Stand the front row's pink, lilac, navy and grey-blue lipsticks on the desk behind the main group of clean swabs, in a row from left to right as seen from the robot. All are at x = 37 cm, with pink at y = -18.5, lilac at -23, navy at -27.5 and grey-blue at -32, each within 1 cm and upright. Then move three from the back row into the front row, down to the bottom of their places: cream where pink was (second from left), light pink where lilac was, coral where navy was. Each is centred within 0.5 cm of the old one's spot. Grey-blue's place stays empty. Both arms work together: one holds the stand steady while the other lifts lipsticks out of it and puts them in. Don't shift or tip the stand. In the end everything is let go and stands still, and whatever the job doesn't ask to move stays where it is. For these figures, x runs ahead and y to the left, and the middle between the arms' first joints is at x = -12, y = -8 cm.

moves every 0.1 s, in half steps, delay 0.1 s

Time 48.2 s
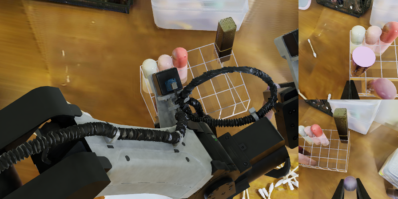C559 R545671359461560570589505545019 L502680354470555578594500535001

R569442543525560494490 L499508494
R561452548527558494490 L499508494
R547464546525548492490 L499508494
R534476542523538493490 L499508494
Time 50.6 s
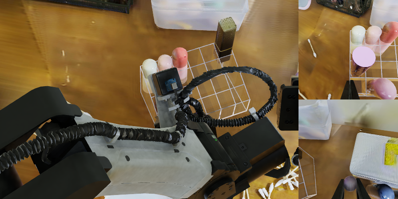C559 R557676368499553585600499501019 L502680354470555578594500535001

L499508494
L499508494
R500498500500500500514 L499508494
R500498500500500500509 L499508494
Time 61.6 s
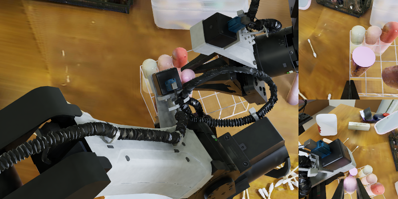C559 R511656356410545501492483598019 L502680354470555578594500535001

R531446530523540509490 L499508494
R542458542518550512490 L499508494
R548460550514554514490 L500502498498502502500
R548460550512556514490 L500498500500500500500
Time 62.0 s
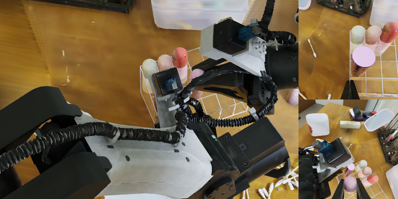C559 R515656355412544518510482598019 L502680354470555578594500535001

R548454552514558514490 L502492500502500498516
R548452552514558512490 L504486499501500496516
R552448555515560508490 L508470499505500491513
R556448555515562508490 L520452501507500481500
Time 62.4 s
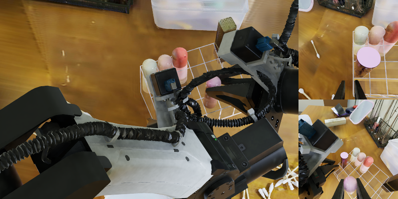C559 R521661356416540537537490593019 L501680353468555578593504535016

R558448552515564506490 L522428497509500478500
R560446552517564506490 L523404493509502477500
R562442554517564504490 L523376491511502478500
R567438555519566503490 L521350495515502480500
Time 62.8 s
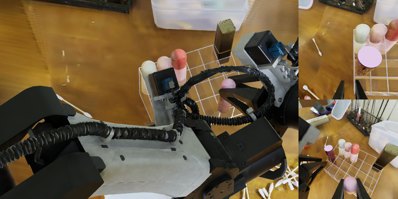C559 R527666358428541555560498580019 L500680351469559574594506535017

R556428551522552501490 L523356507523500478505
R557434548524552499490 L524344513525508476505
R562444550522556497490 L524340515525518476500
R552446541520546497490 L527356516525516476500
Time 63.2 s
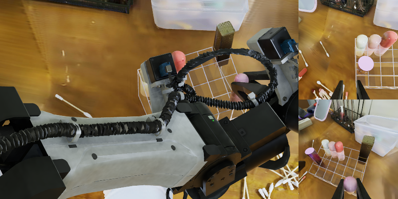C559 R532667361440542569576501565019 L499671350470563572594507533021

R542440536520536497490 L525370519527512478500
R548442540520544495490 L519388519522522485500
R557444542520554495490 L513392520516532488500
R563448545520564495490 L510392525514542486500
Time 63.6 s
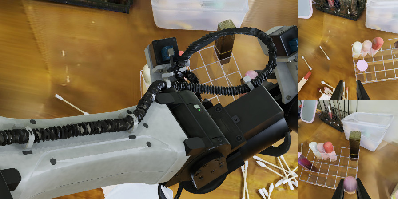C559 R536667363450542576584502554019 L500664349477565572597509522021

R570450551520568495490 L515394532516546484500
R570470549516568496490 L521408535514548486505
R567490545514566496490 L527422534512550488505
R558490536514554496490 L531422532518536483500
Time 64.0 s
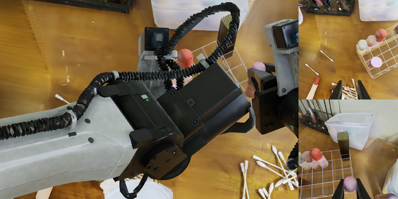C559 R539667367467542585594502535019 L496662349490573568599514500024

R551504531512546496490 L533420532519532481500
R548518521505540495490 L535418533521530481500
R543528518503536495490 L531418536523526478500
R540534510499532496490 L530416538525522478500
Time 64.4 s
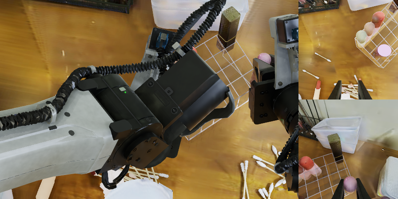C559 R542667371478538590597500523019 L496665349498580560597517481025

R539540504495530497490 L530412538529516476500
R536546499492528497490 L534408538531510475500
R534552497488528498490 L532406538532506473500
R533558493485526496490 L532404540532504473500
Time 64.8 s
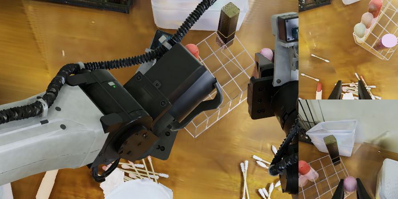C559 R543667373483534592598499518019 L495667348502583556594517471025

R533564491481526497490 L528404542532504473500
R533568489481524497490 L528404542535502475500
R531566489479522497490 L528402542537500474500
R531564488479522497490 L530402542536498473500
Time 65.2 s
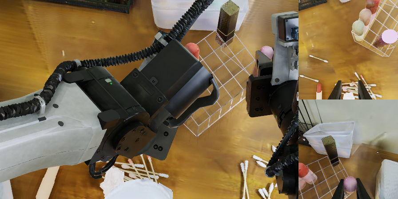C559 R543667374486533593599499516019 L495668348503584554593517468025

R530566486479520497490 L530402542536498473500
R530566486479520497490 L528400542536496473500
R530566486479520497490 L526406541537496474500
R530566486477520497490 L524420537531496477500
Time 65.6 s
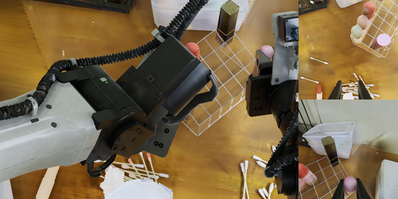C559 R543667374486532594599499515019 L496664349507582557593514467025

R530566484477520497490 L521444531524496482500
R530566484477520497490 L518466524517498490500
R530566484477520497490 L514480516511498492500
R530566484477520497490 L512486510507500495500
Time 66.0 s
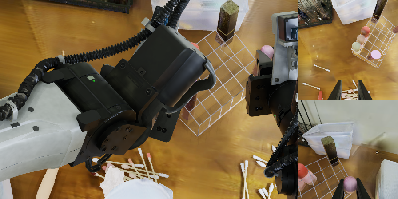C559 R543667374486532594599499515019 L498657353511575565595512470025

R530564484477520497490 L509492505
R530566484477520497490 L506496501
R530566484477520497490 L504498499
R530566484477520497490
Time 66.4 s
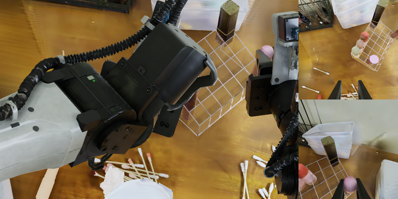C559 R543667374486532594599499515019 L499656354512573567595511471025

R500500500500500500490 L500500500
hold
R502504500
R504506499
R504492499500502500490
R502476498504502499490
R502466498
R501458496
R505446495508504499490
R505432495512504498490
R515434494508510499490
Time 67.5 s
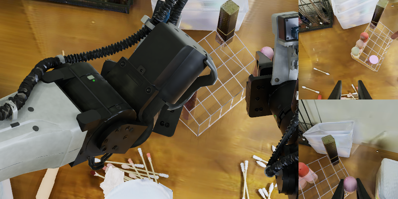C559 R543667373486534593599500515019 L499656354512573567595511471025

R525438490506514499490
R535454491500520498490
R541470490497524496490
R536472497502522498490
